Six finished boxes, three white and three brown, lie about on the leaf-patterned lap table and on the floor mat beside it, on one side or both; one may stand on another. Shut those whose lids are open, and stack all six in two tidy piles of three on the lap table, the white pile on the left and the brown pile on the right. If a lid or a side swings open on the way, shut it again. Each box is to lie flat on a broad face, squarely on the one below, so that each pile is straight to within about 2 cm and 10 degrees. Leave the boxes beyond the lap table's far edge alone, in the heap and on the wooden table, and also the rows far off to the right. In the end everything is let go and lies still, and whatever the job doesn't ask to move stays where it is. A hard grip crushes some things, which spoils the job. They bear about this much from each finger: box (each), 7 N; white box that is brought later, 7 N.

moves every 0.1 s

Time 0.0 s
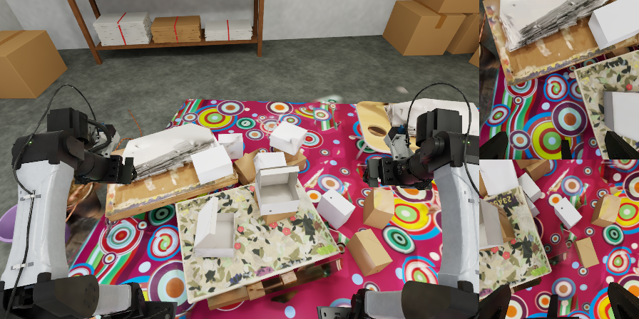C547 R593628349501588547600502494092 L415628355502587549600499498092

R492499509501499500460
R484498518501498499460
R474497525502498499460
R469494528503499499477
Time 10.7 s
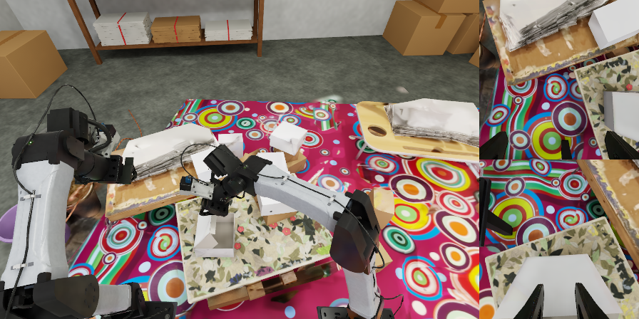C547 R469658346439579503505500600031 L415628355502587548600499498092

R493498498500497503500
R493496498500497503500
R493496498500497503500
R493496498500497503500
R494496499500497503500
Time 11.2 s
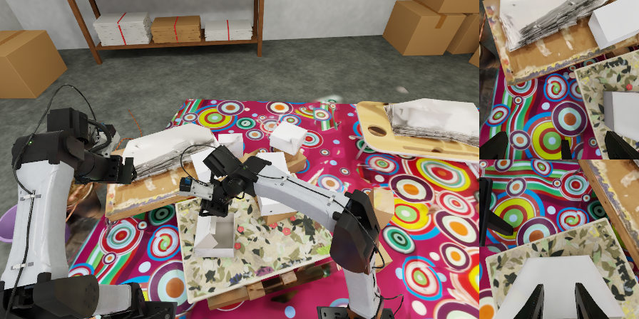C547 R469658345438579502503500600031 L415628355502587548600499498092

R495497499500498502500
R496497500
R497498501
R497497502
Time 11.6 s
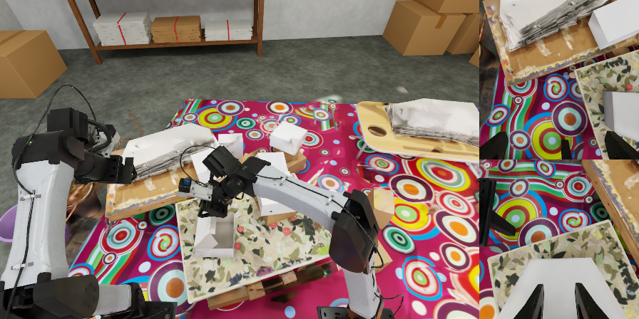C547 R468658344438578500502501600031 L415628355502587548600499498092

R498496502
R499496502
R500497501
R500498501
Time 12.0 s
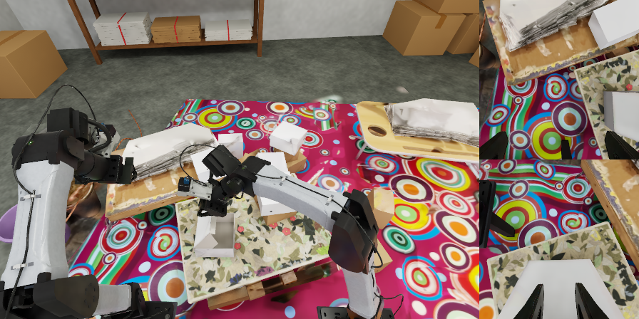C547 R467658345437578501502500600031 L415628355502587548600499498092

hold
hold
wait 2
R504507500
R508515501
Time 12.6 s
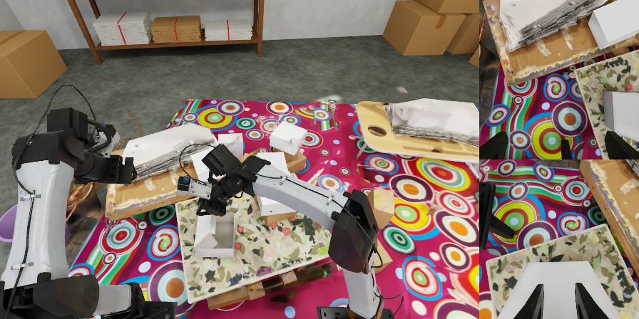C547 R467657345436577501502500600031 L415628355502587548600499498092

R518525499
R529531497498500498500
R535525497
R539517500
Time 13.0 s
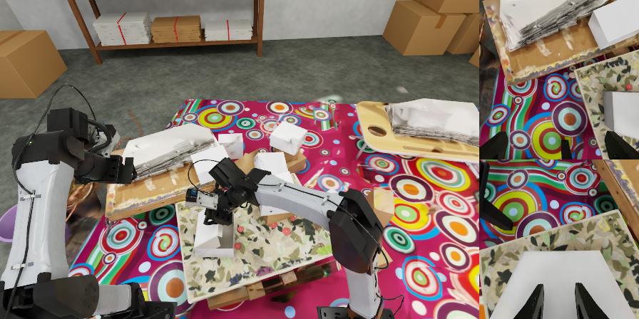C547 R472670344438578499500501600031 L415628355502587548600499498092

R538518500
R534523499
R525516497
R521517497
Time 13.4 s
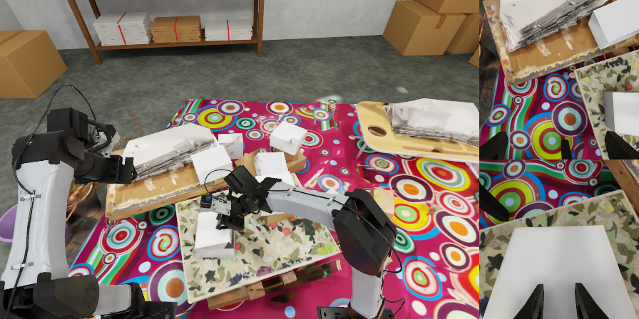C547 R479678345438578500501501600031 L415628355502587548600499498092

R517515498
R518516498
R517516498
R515513498499502499500
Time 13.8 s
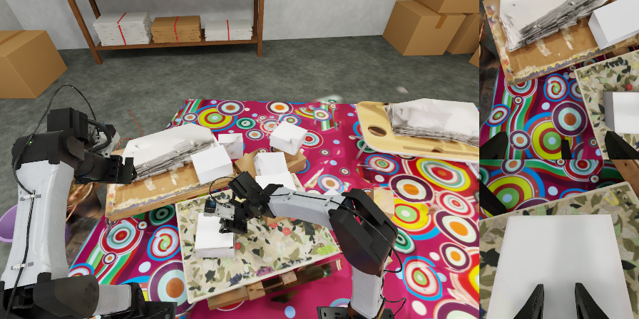C547 R481684344436577500500500600031 L415628355502587548600499498092

R514512498
R513512498498502498500
R513510499498502498500
R513511499498502498500
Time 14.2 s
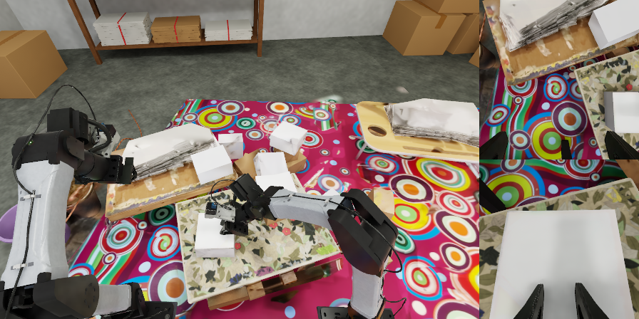C547 R482686344436577500500500600031 L415628355502587548600499498092

R514513498497502497500
R515515497497502496500
R516516497497502495500
R515516497497502495500
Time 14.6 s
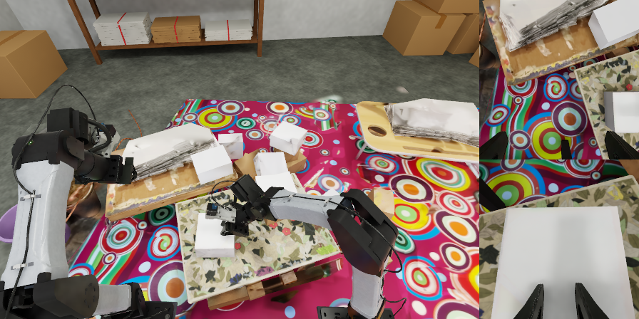C547 R482687344437577500500500600031 L415628355502587548600499498092

R515515498497502496500
R514514498497502496500
R514514498497502496500
R514513499497502496500
R514513499497502496500
R512512499498502496500
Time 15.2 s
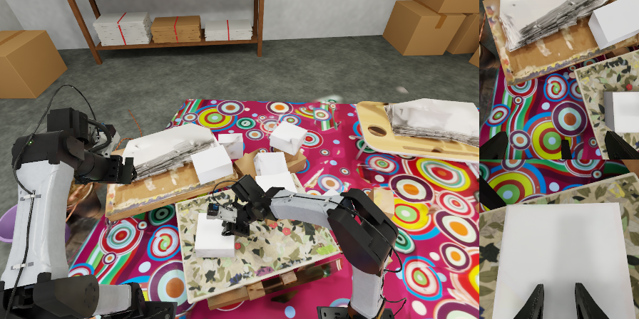C547 R483687344437577499500501600031 L415628355502587548600499498092

R511512498498502496500
R511512498498502496500
R511511498498502495500
R511512498499502495500
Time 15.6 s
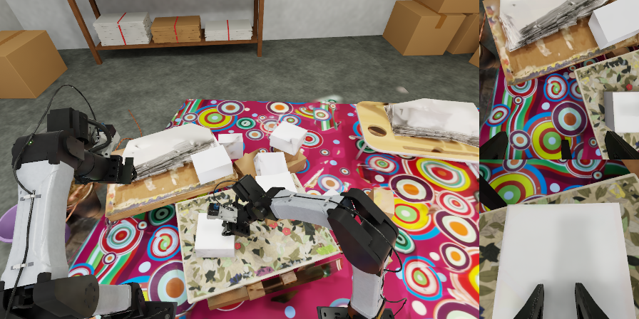C547 R483687344436577498499501600031 L415628355502587548600499498092

R510511499499503495500
R508502501499503495500 L507502506501504500460
R506494502499503495500 L515504512501509499460
R507479507500503496500 L526507518502514499479
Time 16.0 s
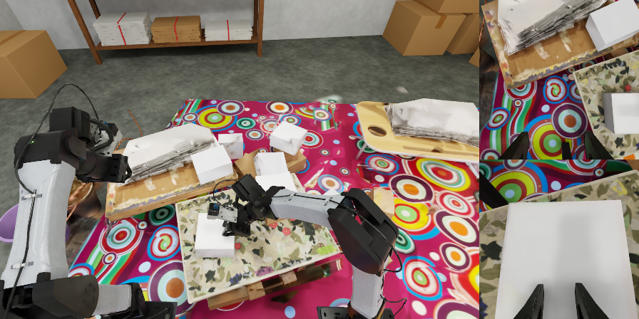C547 R484687343438579497500504600031 L417628357504586550600499494053

R507466513501503497500 L535511522501519498500
R502467516504502500500 L528511515500515498500
R504458523508501504514 L529511512500515498500
R511453523508500505514 L532510512501516498500
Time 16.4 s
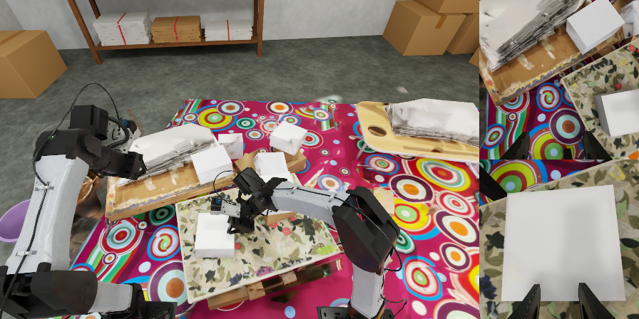C547 R489684345444583495503508600041 L426630362513585551598498478051

R514451523509500505507 L533510512501517497500
R516447524511498507500 L534512510501517497500
R519447522511496508500 L536513508501517497500
R523450521510495508500 L539512507501518497500
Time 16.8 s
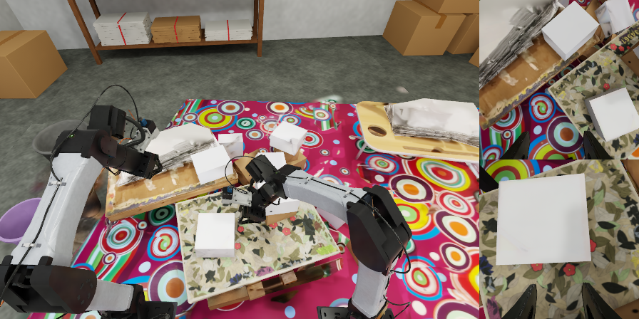C547 R497678350445583497504506600044 L435632366522584550593497464051

R525452521510493509500 L540512506501518497500
R526453519510491509500 L540513506500518497500
R526453518510490509500 L540513504500517497500
R526454518511489510500 L540513503500517497500
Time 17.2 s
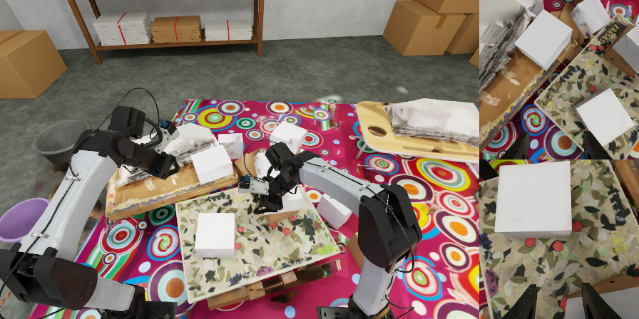C547 R511671357444583496500505600044 L449634368533582547585496447051

R526456520512489511500 L541513502501518497500
R526459519512488511500 L540513502501518497500
R527462520512489512500 L541513501500518497500
R527467521512489512500 L541514500500518497500
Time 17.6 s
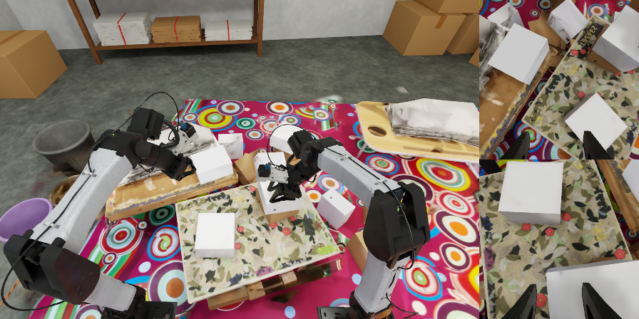C547 R522664362440580496494501600044 L460637370542580543576496435051

R526473522511490511500 L541514500500518497500
R527479522510491510500 L541514500500518497500
R528482522510492509500 L541515500500518497500
R528482522511493509500 L541514500501518496500
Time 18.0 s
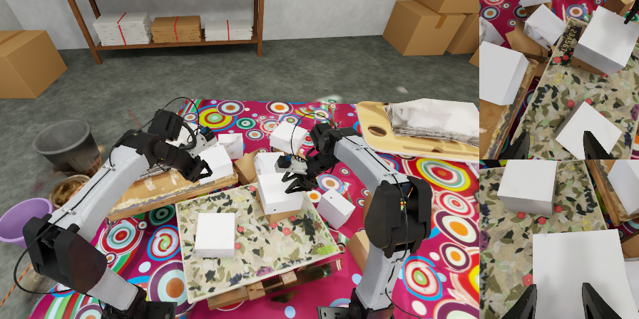C547 R536660369434575497489495599044 L474641371552578535562495421051

R529486523512494509500 L542513500502519496500
R530490522512495508500 L543514500502520496500
R526493519511496507500 L539514499501518497500
R520500516510496506500 L539514500502519496500
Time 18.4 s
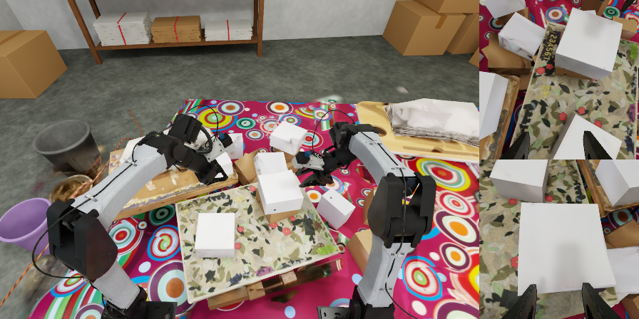C547 R547661375430572501488487598044 L486647371559577526547494412051

R515506513509497506500 L542511501504520495500
R510507510507498505500 L537507501505518495500
R505513506504498504500 L537510500505519495500
R500518502502498503500 L536512501506519494500
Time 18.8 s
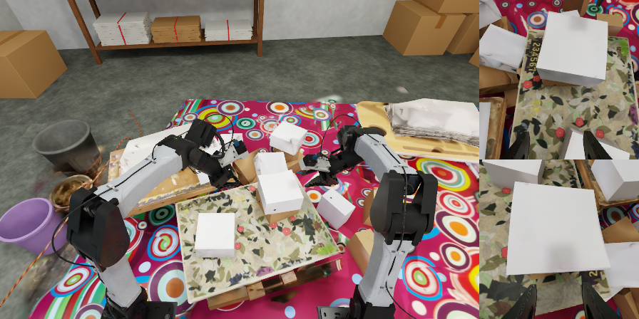C547 R552665377429570504487482597044 L496654372564575517531495405051

R498516501501499503500 L532511501505517494500
R498508500501499503500 L526515499504514495500
R498500502501500503500 L520515498504511496500
R497497503501500503500 L516518496502509497500
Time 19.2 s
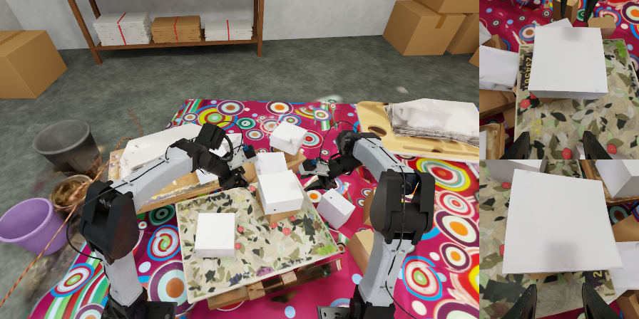C547 R552668377429570503486482597044 L503657373569571514521500402051

R497497502501500503500 L512524493499508499500
R497497503501500503500 L508521493498506499500
R497497502501500503500 L506518494498505499500
R497498502 L505515494499504499500
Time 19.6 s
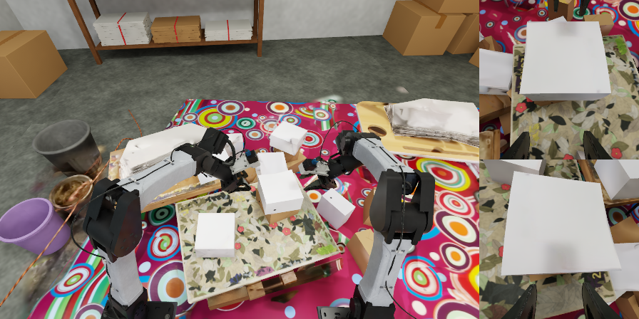C547 R552668377428569503486481597044 L505662373570570512517501401051

R498498502 L505516494498504499500
L504518493498503500500
L505518494498503500500
L504517494498503500500
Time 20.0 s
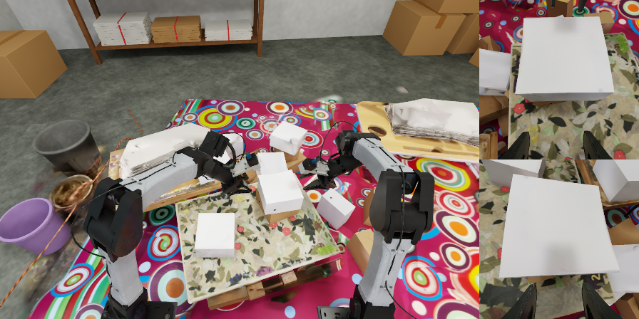C547 R551668377427568503486481597044 L506665373570570512516501401051

L504516494498503500500
L503513495498503500500
L503511495498503500500
L503509495498503499500
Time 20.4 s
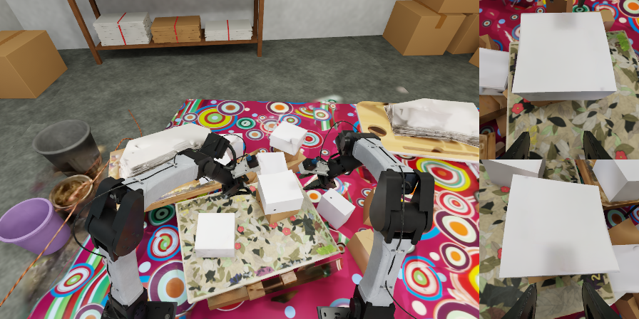C547 R551668377427568503486481597044 L506666373570570512516501401051

L503508495498503499500
L503508495498502499500
L503508495498502499500
L502507496
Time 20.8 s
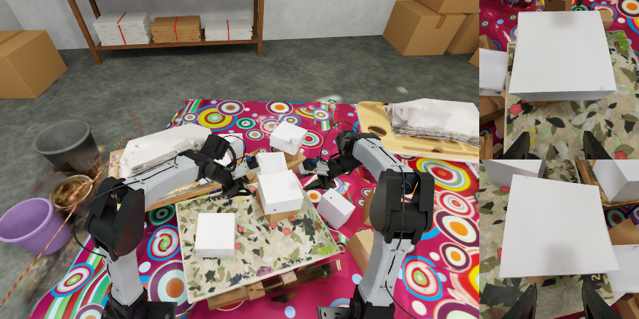C547 R551668377427568503486481597044 L506667372570570510515500401051

L502505497
L502501498
L502500499
hold
